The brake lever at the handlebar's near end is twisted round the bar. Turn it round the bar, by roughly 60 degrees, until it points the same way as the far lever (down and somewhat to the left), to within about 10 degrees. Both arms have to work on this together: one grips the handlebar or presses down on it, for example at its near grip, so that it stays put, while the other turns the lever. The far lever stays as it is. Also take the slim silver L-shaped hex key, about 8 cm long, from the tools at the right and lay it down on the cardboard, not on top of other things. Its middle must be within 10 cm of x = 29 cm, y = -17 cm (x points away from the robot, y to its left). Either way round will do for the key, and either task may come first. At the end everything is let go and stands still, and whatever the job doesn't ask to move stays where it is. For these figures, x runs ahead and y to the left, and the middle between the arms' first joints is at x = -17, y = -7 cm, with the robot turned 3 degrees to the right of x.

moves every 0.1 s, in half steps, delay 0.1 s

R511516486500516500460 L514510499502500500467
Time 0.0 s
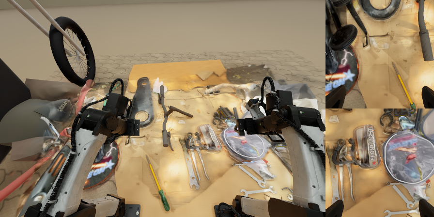C546 R589629341499589546600501501094 L453626341501587549600499500094

R519532471500532500460 L526520497504500500467
R536554450502556498460 L544534496510498500484
R549558438506576494475 L552534498518494501500
R561558435510588492486 L554528500524488499500
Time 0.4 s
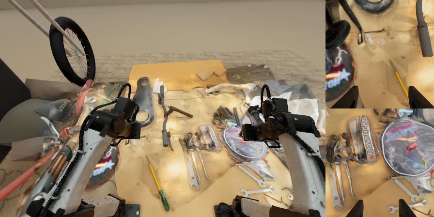C546 R590637335504591541599502488038 L459633340502589545600500496062

R569560439512596491500 L552522508528484497500
R573564441512600491500 L551524514530482497500
R575566439510602490500 L551526516530482495500
R577566437511604488500 L551526516530482495500
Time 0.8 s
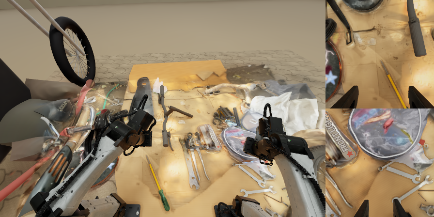C546 R598652322524591533582499443030 L471643338500586551600503495062

R577564437511602488500 L549524518530482493500
R575566435511602486500 L551526522530484493500
R575568433511602486500 L553532524528484495500
R571570433511600484500 L555538529528484497500
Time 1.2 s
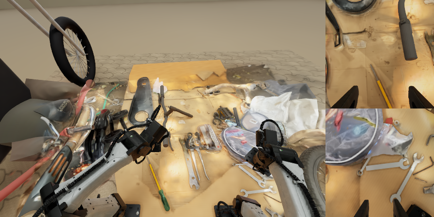C546 R607666312539591517547496412030 L480650337500581558600502497062

R571570433511600484500 L555542529526484497500
R569570435509598482500 L551544532526484497500
R569574437507598484500 L548544534528486495500
R569578439505596484500 L546546542528486495500
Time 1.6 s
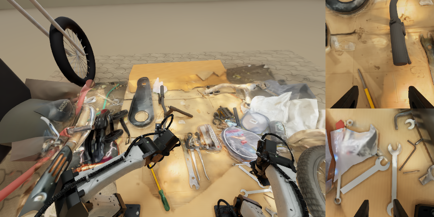C546 R615678303544590500506497400030 L489659339498578563600503500062

R569582441503596484500 L542548546528488495500
R562574449503576484500 L534538550524490495500
R558566459505558482500 L524528547520490495500
R549550470505534482500 L514512543518492497500
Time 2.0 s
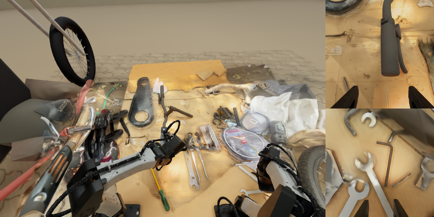C546 R623693294540589479463495407030 L495670344497574567600503502062

R543540476501520484500 L504508536514494499500
R531520485499510488500 L497502526512494501500
R521506487496504490500 L489500520510494502500
R513498489494502492500 L487498515508494504500
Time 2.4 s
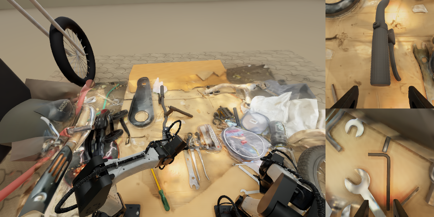C546 R628700292541589478452500412030 L498671347499571570600499503062

R507498482490502496500 L485500511508494506500
R503498478488502497500 L485500511506494506500
R503498478488502497500 L485500511506496506500
R501500480490502498500 L486500509506496506500
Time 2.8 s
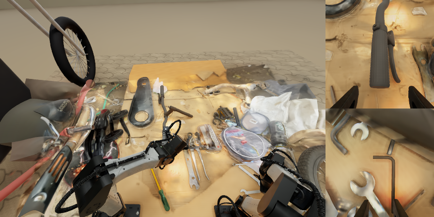C546 R630699292543587478452502412030 L498671348498570571600499504062

R499502484492500500500 L490500506504498504500
R496502490494500500500 L496498504
R498500494
hold
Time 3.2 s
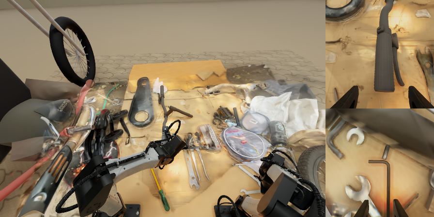C546 R630699290544586476452500412030 L496671349496569572600500505062

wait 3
R500502496
R504502490
R506502490
R510502492
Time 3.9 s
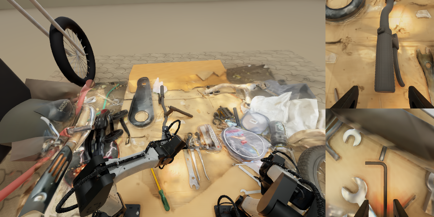C546 R630700288543586473451497413030 L496671349496569573600501505062

R512502497
R512500499
R514502501506500498500
R516504503506500498500
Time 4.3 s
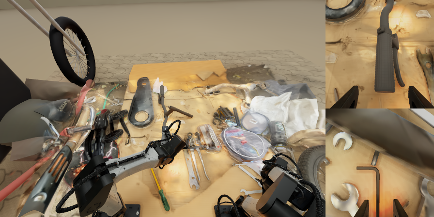C546 R630701286542586472451496413030 L496671349496569573600501505062

R516508505508500498500
R514512505506498498500
R512514509506498498500
R510514510508498498500
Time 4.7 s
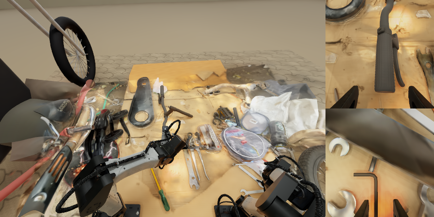C546 R632702284542586471451495413030 L496671349496569573600501505062

R509514514508498498500
R509514512508500498500
R500500500500500500500
R500500500
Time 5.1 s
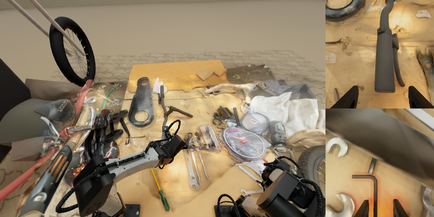C546 R632703284543585471451495413030 L496671349496569573600501505062

hold
hold
R500498502
R500496502
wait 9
R502498502
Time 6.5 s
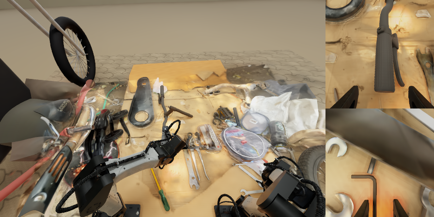C546 R632703284543586471451495413030 L496671349496569572600501505062

R504498504
R506498504
R504498504
R504498506
R504498506
R504498506
R504500506
R502500504
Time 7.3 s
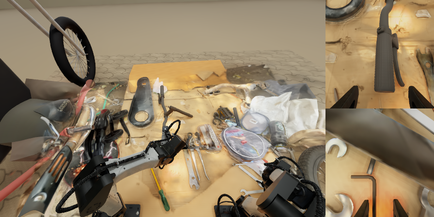C546 R632702284543586471451495413030 L496671349496569572600501505062

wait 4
R504504504
R506506506
R506510508
R506514510
R508516510
R500500500
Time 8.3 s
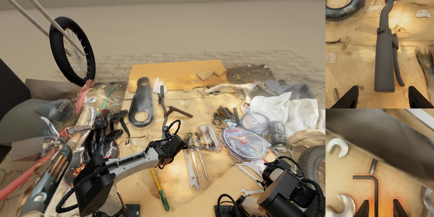C546 R632703284542586471451495413030 L496671349496569572600501505062

R500500500
hold
hold
R500498502
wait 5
R500498500500500500470
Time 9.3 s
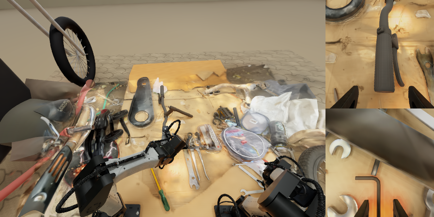C546 R633703285543586471451495413030 L496671349496569572600500505062

R500498500500500500470
R500500500500500500490
hold
hold
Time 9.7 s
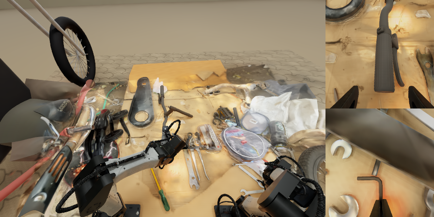C546 R633702285543586472451496413003 L496671349496569572600500505062

hold
R494482502 L500506504
R490464508 L500510510
R473442521498488502497 L501518518
R457432530496476504497 L503524526
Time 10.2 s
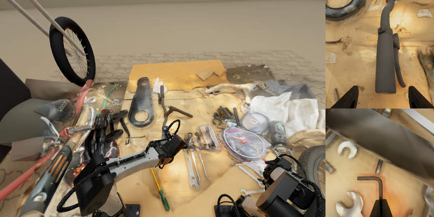C546 R633699287545585474452498412003 L496672350495569572600501506062

R430436541494452508497 L507526530
R414442548490436510497 L509528530
R403456558487422511497 L509528530
R401466563483416511497 L507530530
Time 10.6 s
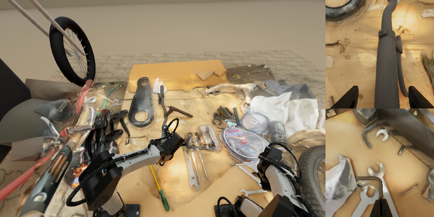C546 R622685300552585493484502401003 L496677355494570572600501507062

R403478568484414509497 L507528528
R407482572486414507497 L505526524
R408486578488414505497 L505522518
R412488584490412504497 L505520514
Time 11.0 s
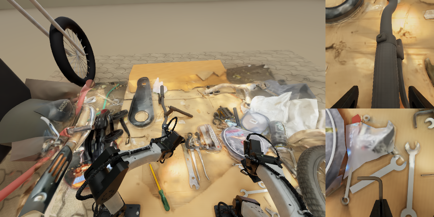C546 R607681314548587515531499405003 L496680359495569572600501507062

R412492590492410504497 L506516506
R411498596492410502497 L504512502
R409498610498406502497 L502510498
R406496620502404504497 L502510498
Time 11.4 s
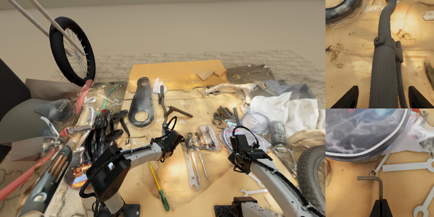C546 R594680324537589528566496425003 L496681360495569572600501506062

R406496626506402504497 L500510498
R402496630508400504497 L500510498
R398498631508398506497 L498512496
R394498633510396506497 L496512496
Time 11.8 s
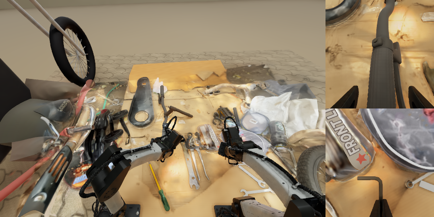C546 R581681340519590538592497462003 L497680361496569573600500505062

R392500633512394507497 L496510496
R390502631512394509497 L498504498
R388506629512392509497
R388510627512392509497
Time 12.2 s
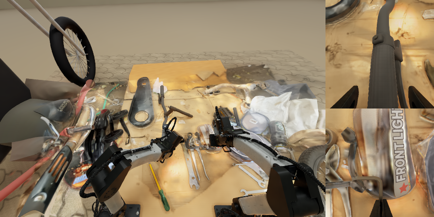C546 R566682360494591541599501514003 L496682360497569572600500505062

R388516621512390511497
R389524613512390511497
R391536603508390510497
R392550587504390510497
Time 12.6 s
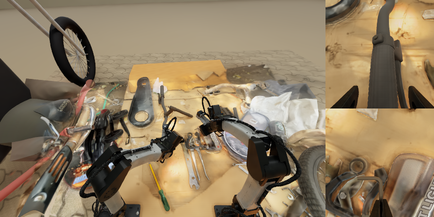C546 R553683379474589538584502554003 L496682360496569572600500505062

R403568568500416508497
R414582550496444508497
R433588525492466506497
R447588518494480506497
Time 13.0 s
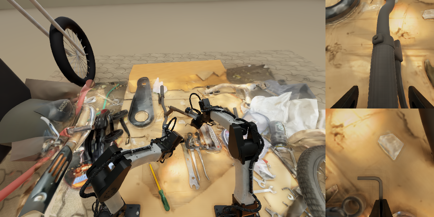C546 R541690394461588528560501580004 L496682360496569572600500505062

R466580506494486506497
R476570507498490508497
R479556511502492508497
R479546511504492508497
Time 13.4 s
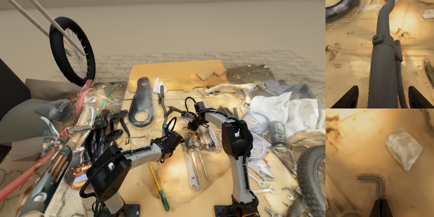C546 R537700395461589523557504582004 L496682360496569572600500505062

R480540507502492508497
R482540503500492508497
R482540499500492508497
R482538499500492508497
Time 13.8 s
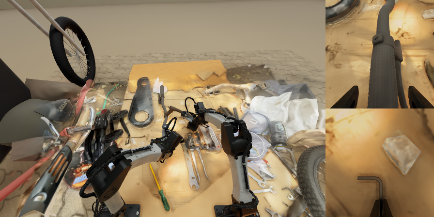C546 R537701396460589524557503582004 L496682360496569572600500505062

R482534499500492508497
R482536495498492508497
R486534493496494506497
R492532490496496502497
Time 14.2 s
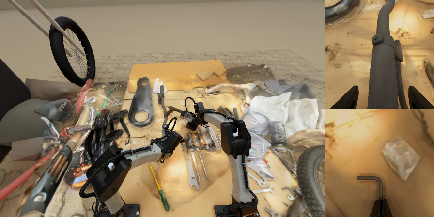C546 R536701397457587526555502583004 L496682360496569572600500505062

R497532488494498500497
R501530484492498498497
R503528484490500496497
R505528482490500496497
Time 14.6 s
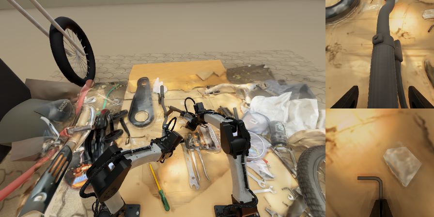C546 R534701398455585526554502584004 L496682360496569572600500505062

R505528482490500496497
R505528482490500496521 L500500500500500502460
R505528482490500496521 L500500500500500502460
R505526482490500496515 L500500500500500502460
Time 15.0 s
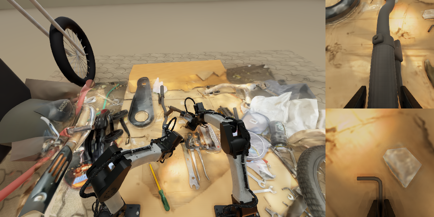C546 R534702399455585528553501585023 L496682360496569572600500505033

R505526476486502495500 L500500500500500500468
R505526476486502495500 L500500500500500500468
R505526476486502495500 L500500500500500500468
R505502476492502496500
R503476476496500496500
R497448474504498506500
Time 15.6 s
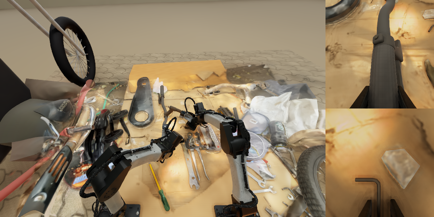C546 R534702399455585528553501585023 L496682360496569572600500505033

R491418470511496517500
R480396465521492529500
R471374475530488537500
R457360488542484546500
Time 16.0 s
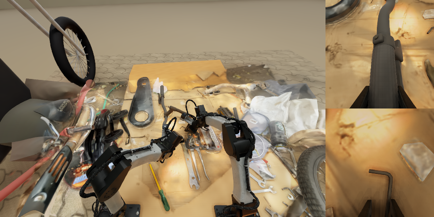C546 R532700390447581525550506586023 L496682360496569572600500505033

R444352493548480550500
R433372483546476552500
R429392475542472552500
R425422469532470550500
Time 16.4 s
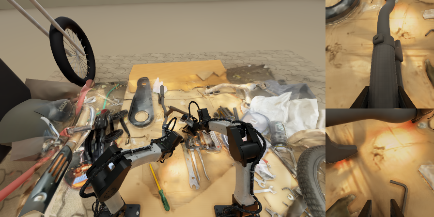C546 R526693385430566528541505591023 L496682360496569572600500505033

R424442464526468545500
R437454475518476535500
R455474482509484522500
R474482495503492512500
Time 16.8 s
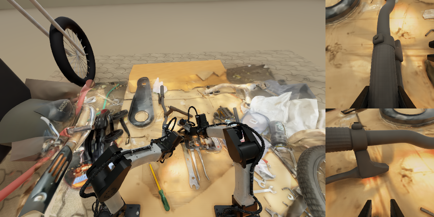C546 R514692377415549520524504597023 L496682360496569572600500505033

R490482504502498508500
R498476508504500506500
R498472510504502506500
R500472510504502504500
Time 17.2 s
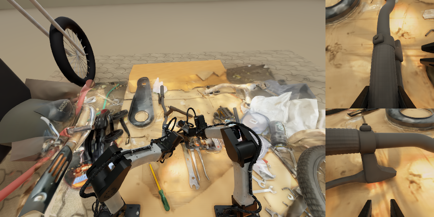C546 R513693377414548518522504597023 L496682360496569572600500505033

R500474508
R500476508
R500476508
R502478508
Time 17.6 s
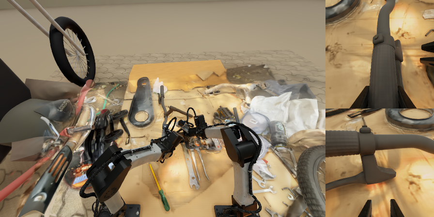C546 R513693377414547518523505597023 L496682360496569572600500505033

R500478506
R500478506
R498480506
R500480506
R500482506
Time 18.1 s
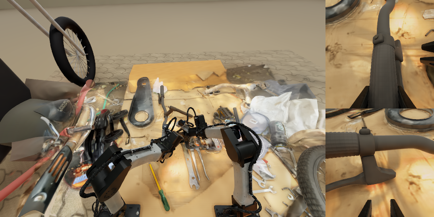C546 R513692377414547518523505597023 L496682360496569572600500505033

R500486504
R498492502
hold
hold
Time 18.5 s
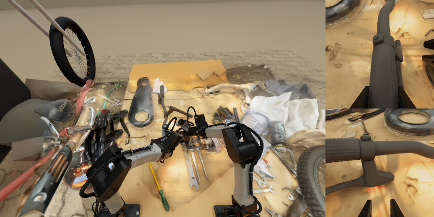C546 R513690377413546519523504597023 L496682360496569572600500505033

hold
R482504501500496500476
R462508498500492500476
R452516496500490500493
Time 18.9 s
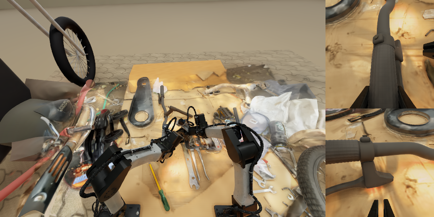C546 R512689378413546519523503597003 L496682360496569572600500505033

R451536486494488500500
R461556484490490498500
R471570487486492495500
R473576487484494495500
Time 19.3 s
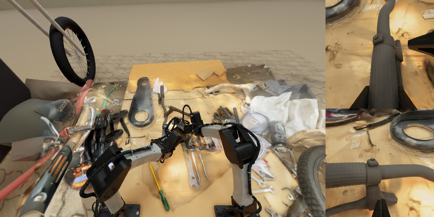C546 R504686378411544515517499599000 L496682360496569572600500505033

R471572485486494495500
R467566484488492495500
R469562487488492495500
R473560487488494495500
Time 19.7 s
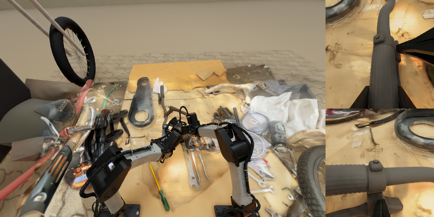C546 R500689377411544512514500599000 L496682360496569572600500505033

R473560481488494495500
R469564475488492495500
R465564472488492495500
R463562472488490495500
